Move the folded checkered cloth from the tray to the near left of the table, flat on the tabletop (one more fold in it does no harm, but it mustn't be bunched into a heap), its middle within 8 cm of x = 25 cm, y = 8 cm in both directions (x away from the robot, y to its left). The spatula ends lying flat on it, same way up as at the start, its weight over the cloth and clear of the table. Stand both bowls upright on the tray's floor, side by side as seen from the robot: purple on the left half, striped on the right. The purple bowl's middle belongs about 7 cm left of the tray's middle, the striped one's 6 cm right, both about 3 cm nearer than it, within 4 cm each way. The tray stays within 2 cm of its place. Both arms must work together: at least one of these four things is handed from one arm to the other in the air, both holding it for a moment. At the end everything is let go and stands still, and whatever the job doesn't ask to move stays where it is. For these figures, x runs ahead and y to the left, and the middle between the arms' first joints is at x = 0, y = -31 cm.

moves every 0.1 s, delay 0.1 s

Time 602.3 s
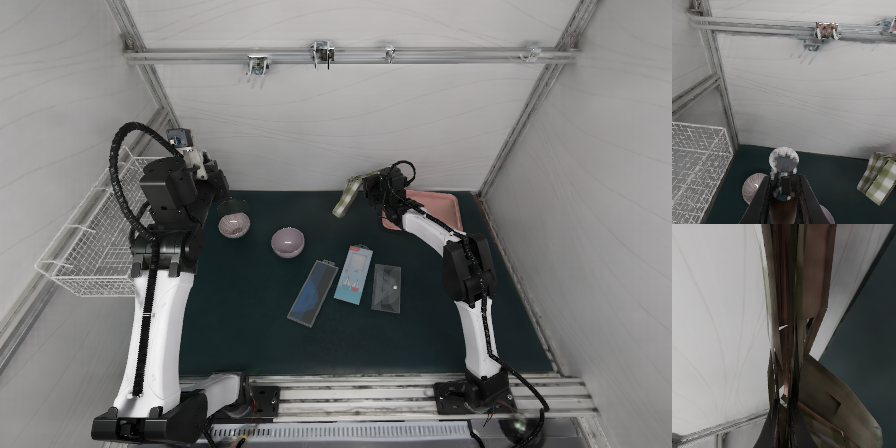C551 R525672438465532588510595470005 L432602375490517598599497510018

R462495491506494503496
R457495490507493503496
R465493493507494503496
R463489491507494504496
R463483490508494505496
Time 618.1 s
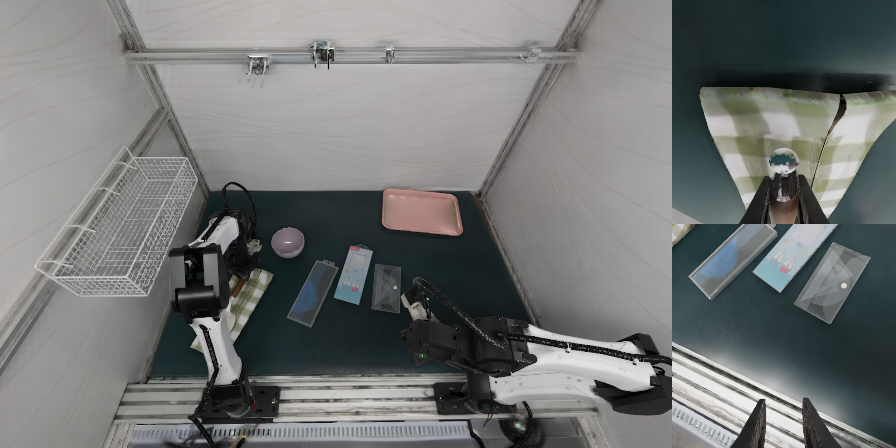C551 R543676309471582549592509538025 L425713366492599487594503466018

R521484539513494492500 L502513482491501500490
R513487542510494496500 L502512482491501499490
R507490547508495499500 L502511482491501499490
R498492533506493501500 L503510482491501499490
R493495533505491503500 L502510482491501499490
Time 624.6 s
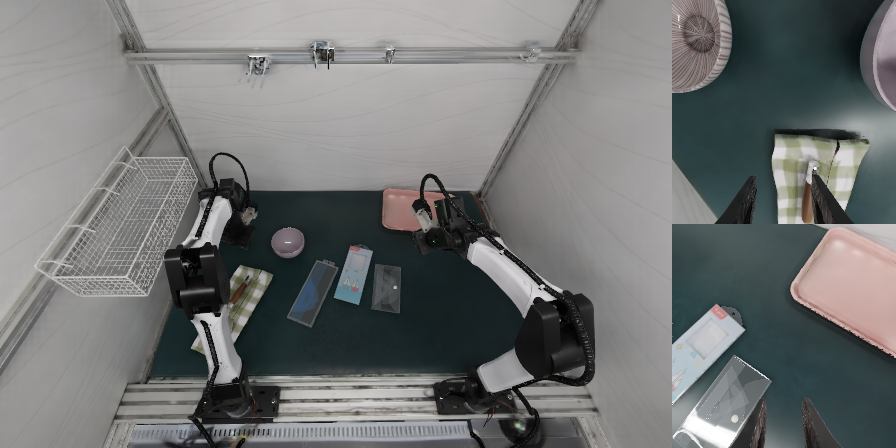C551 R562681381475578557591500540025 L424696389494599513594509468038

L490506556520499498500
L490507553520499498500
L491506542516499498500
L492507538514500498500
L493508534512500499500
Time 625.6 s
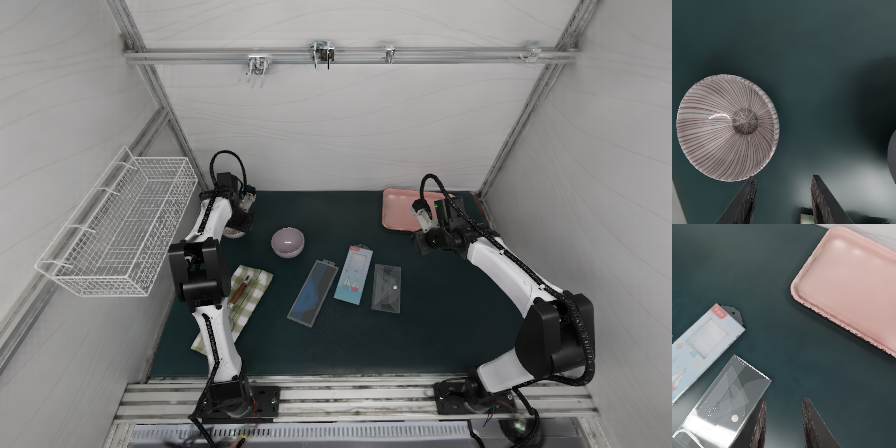C551 R562681381475578557591500540025 L422698410497592539595515472038

L494513517506499499500
L494516517505499498500
L494517516505499498500
L494516513504499498500
L495513511503499499500
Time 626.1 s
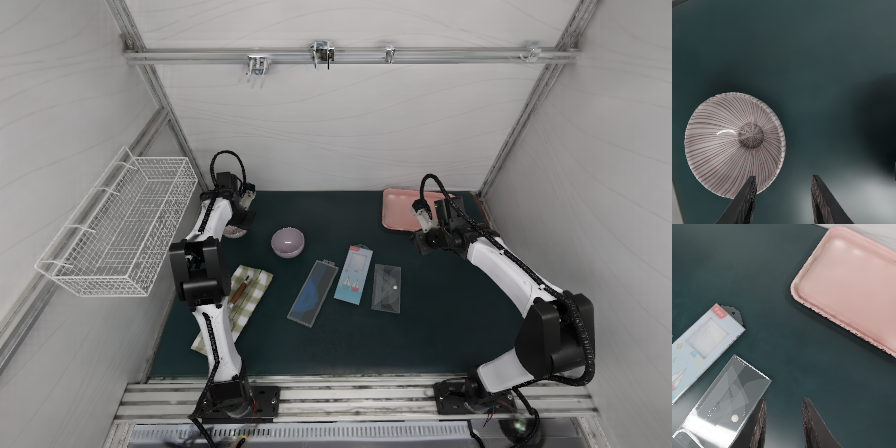C551 R562681381475578557591500540025 L421698414497590544595516473038

L495512509
L495512508
L495512508
L495512508
L496511506
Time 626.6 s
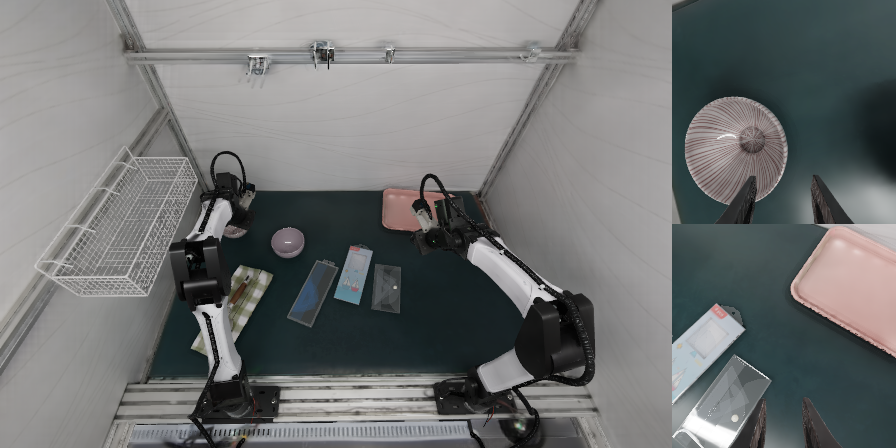C551 R562681381475578557591500540025 L421699415497589545595517473038

L497507504
L499502502
L500499501
hold
hold
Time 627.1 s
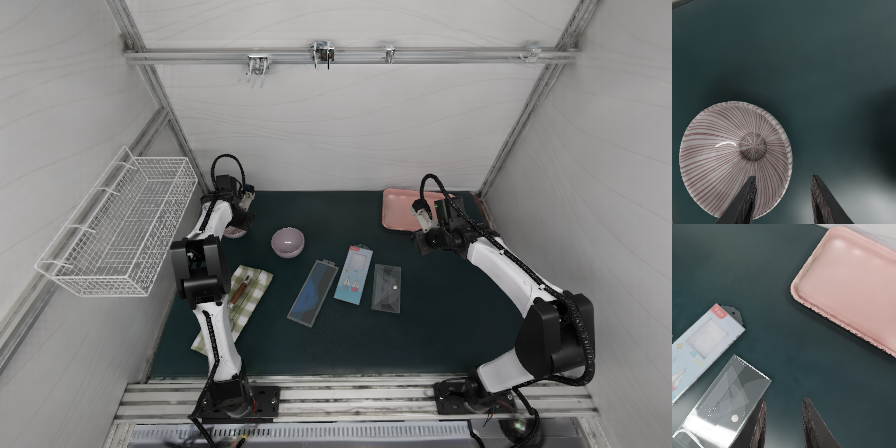C551 R562681381475578557591500540025 L420702416498589546595516474038

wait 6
L500498500
hold
hold
hold
hold
hold
L500498500
L500498501
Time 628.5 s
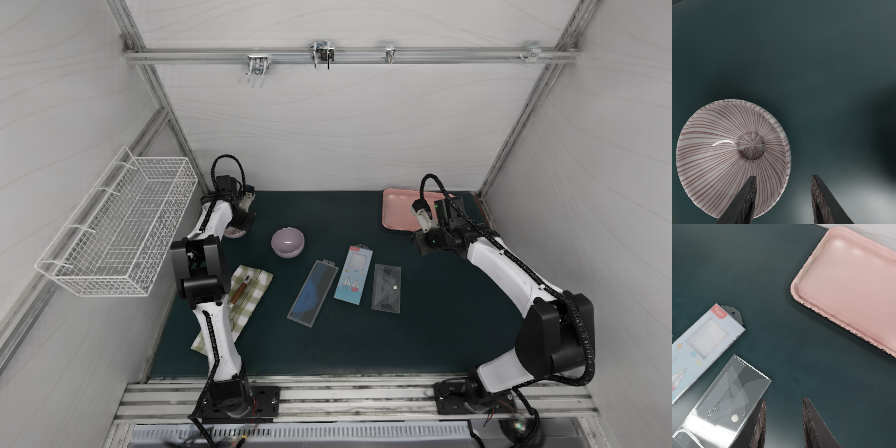C551 R562681381475578557591500540025 L420702416498589546595516474038

L500498501
L500502505
L500507510
L500513512
L500519511
L501523509
L501519509
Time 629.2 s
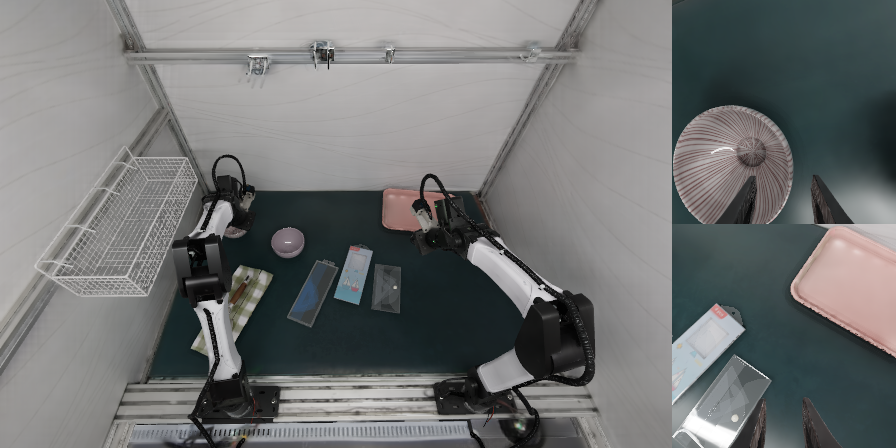C551 R562681381475578557591500540025 L420704418498589546595516474038

L501516508
L501516506
L501516505
L501517503
L502519502
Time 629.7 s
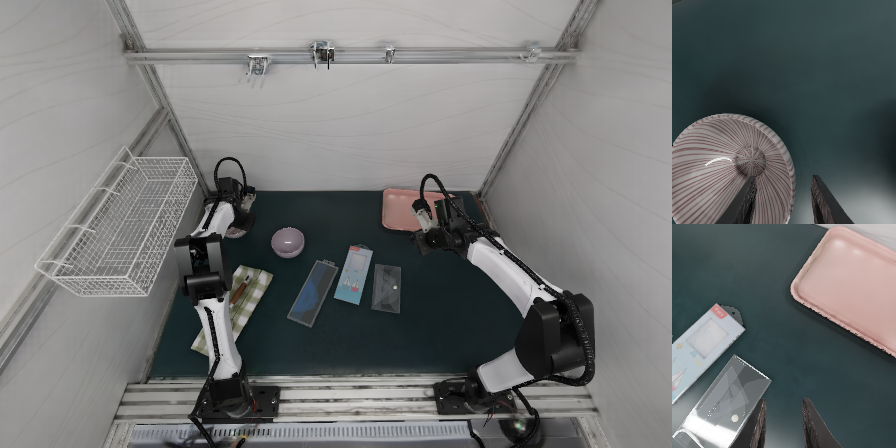C551 R562681381475578557591500540025 L420706420497588547595516474038

L502520501
L502519500
L502517500
L502515500
L502514500
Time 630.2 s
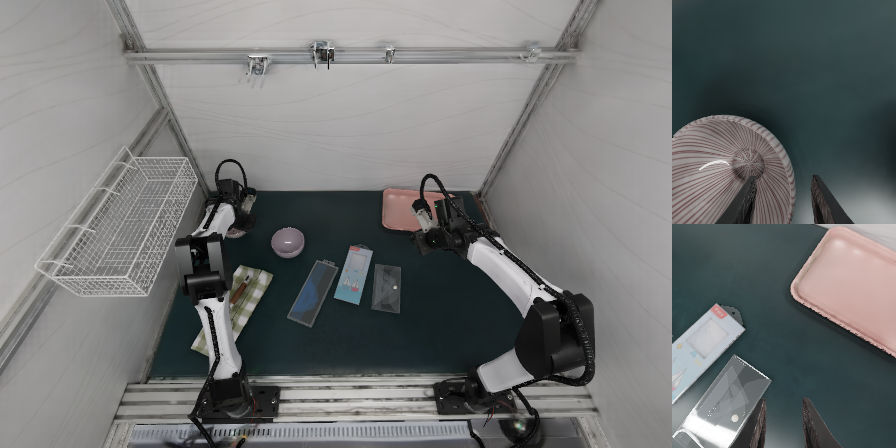C551 R562681381475578557591500540025 L420708420497588547595516474038

L502514500
L502515500
L502513500
L501509500
L500503500
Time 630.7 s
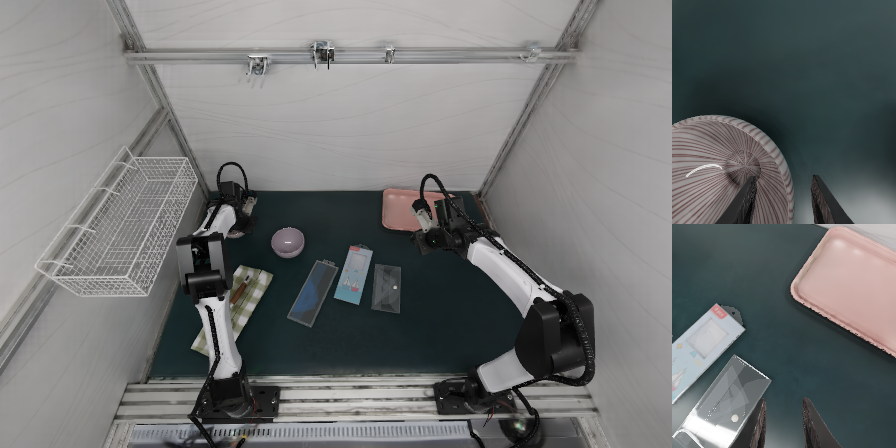C551 R562681381475578557591500540025 L420712420498589546595516474038

hold
L500498501
L500497500
L500498500
L499498500
L500498500
L500498500
L500498500
L499498500
L499498500
L500498500
L500498500
hold
L500498500
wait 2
L500498500500500500461
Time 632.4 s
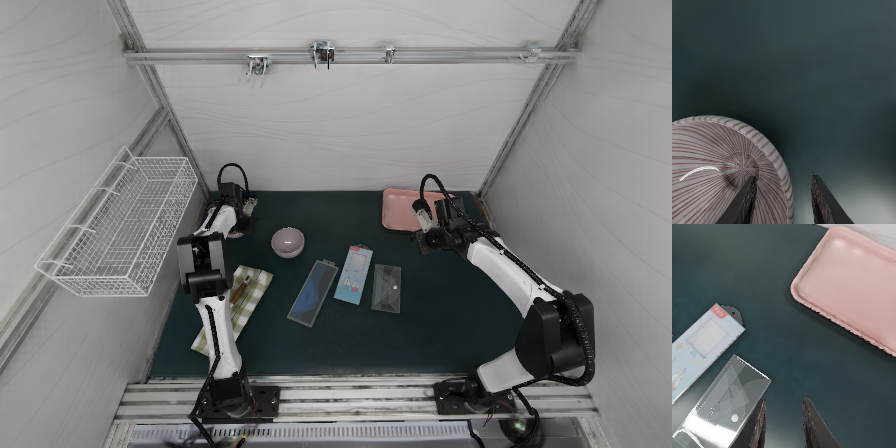C551 R562681381475578557591500540025 L420712420498589546595516474038

L500498500500500500461
L500498500500500500483
L499498501500500500495
L499498501500500500495
L499498501500500500495
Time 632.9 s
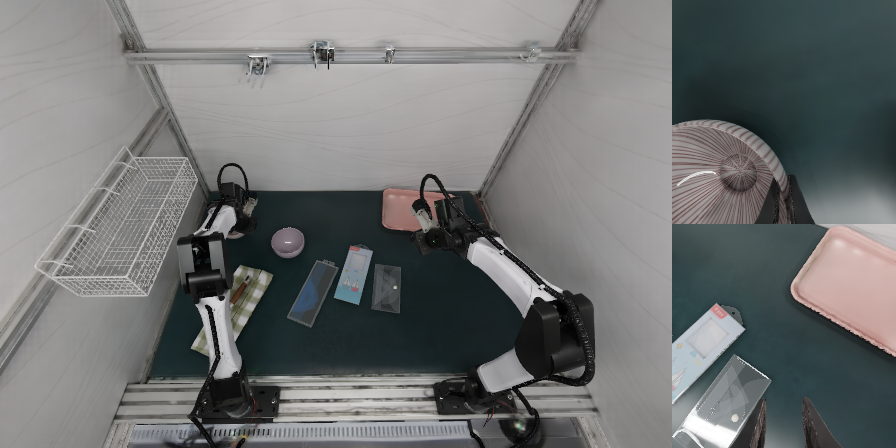C551 R562681381475578557591500540025 L420712420498589546595515474005

L500498501
L500498502
L500498503
L499498503
L499498503
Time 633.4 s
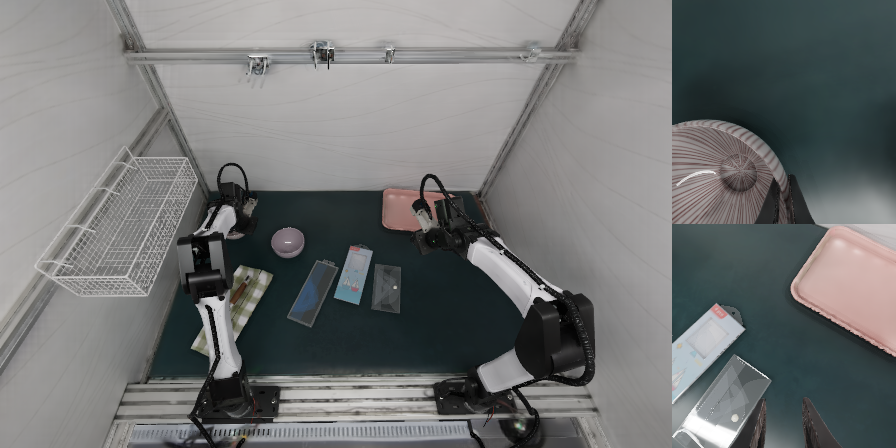C551 R562681381475578557591500540025 L420712419498590544595515474005

L499499503
L500499503
L500499503
L500499502
hold
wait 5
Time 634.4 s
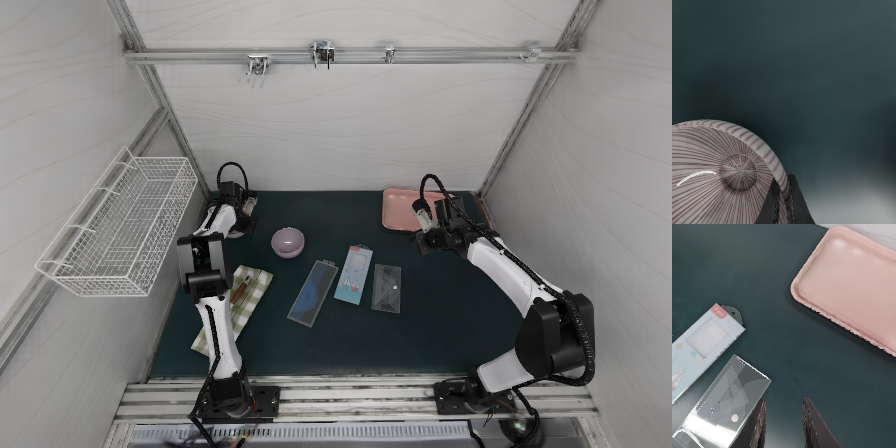C551 R562681381475578557591500540025 L420711420498589546595515474005

hold
hold
R496500501499498500515 L501490498
R492501501499496500515 L501479496
R487501502498495500508 L506466491500503500495
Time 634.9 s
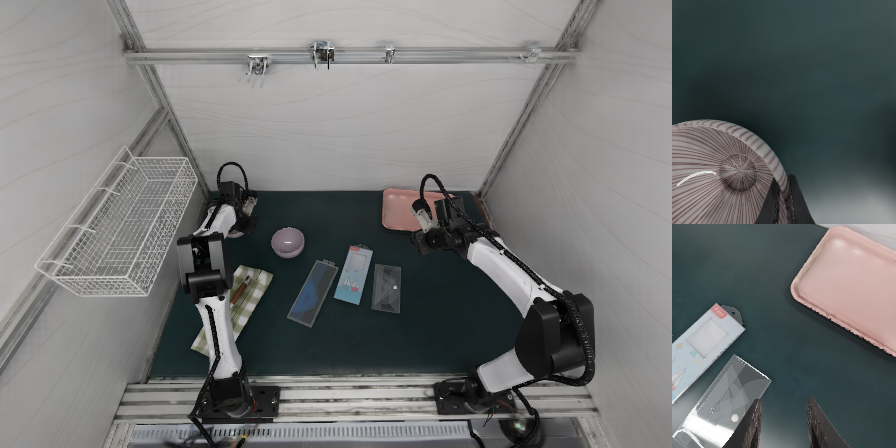C551 R562681381475578557591500540036 L420711420498589546595515474005

R482501504497493500500 L512455487501506500495
R480500505497492500500 L515450483501507500495
R480500505497492500500 L525447480502512501495
R480501504496491500500 L534449478502516500495
R480501503496491501500 L539457475502519500495
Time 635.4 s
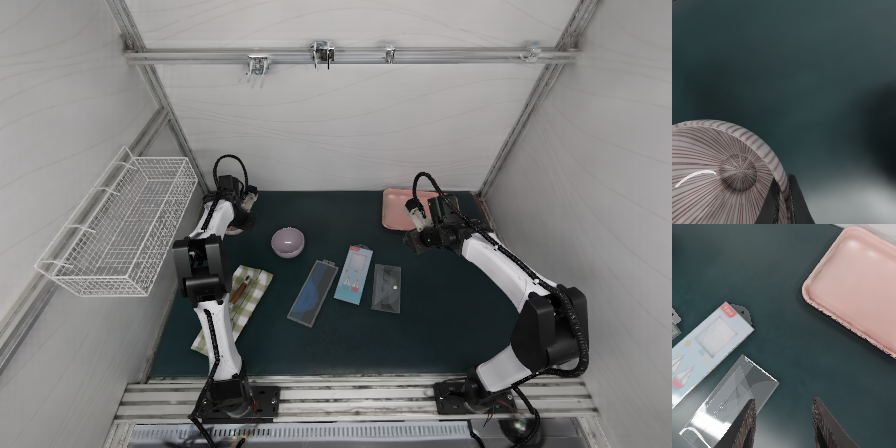C551 R557682381473580553589500545039 L423701416500589545594516469005

R479502504496491501500 L542466471500521499495
R478502502496490501500 L542474468498521500495
R478502503496491500500 L538479471498520500495
R478502503496490500500 L539478471498520500495
R478502502496491500500 L539476470499521499495
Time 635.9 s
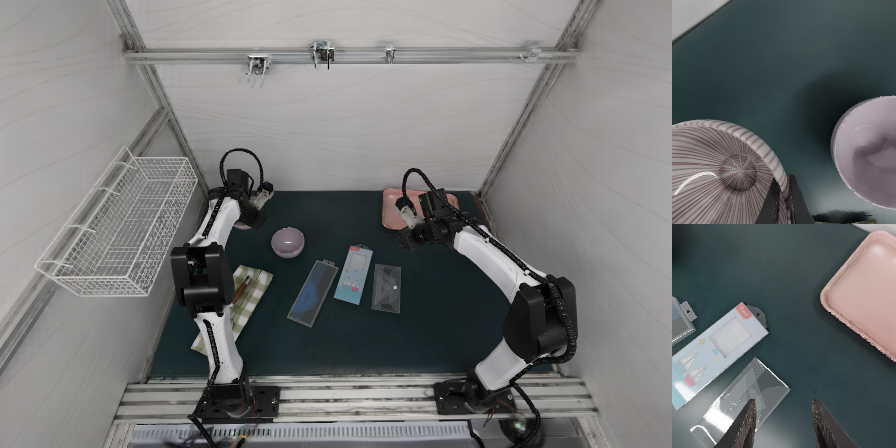C551 R551682383469582548585501553039 L437691409510588546584517448005

R480503502496491501500 L536476471499520499495
R479503501495491501500 L538475469499521499495
R479503502495490501500 L540475469499521499495
R479503502496491501500 L538478469498520499495
R478504501495490500500 L540479468499521499495
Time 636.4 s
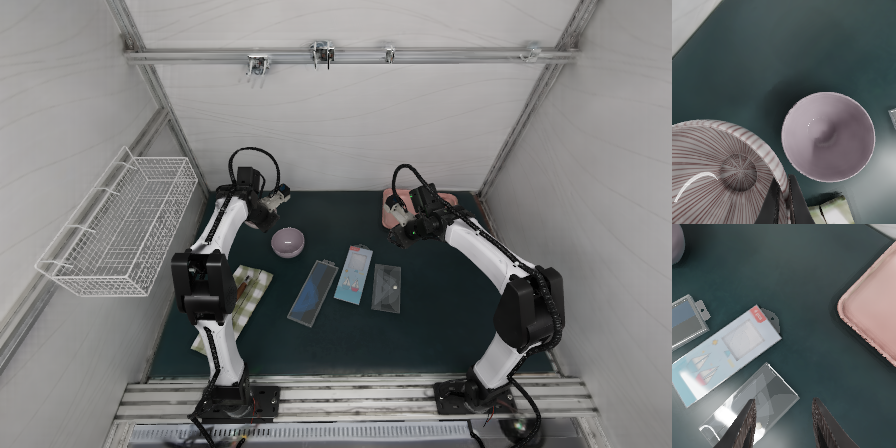C551 R545682384465583543580503560039 L450684402519589542570517430005

R478504500495490500500 L540480467499522498495
R479504501495491500500 L536481470500520498495
R480505499495491501500 L538486469500520498495
R479505499495490501500 L540491467499521498495
R480505500495491501500 L536495468498519498495
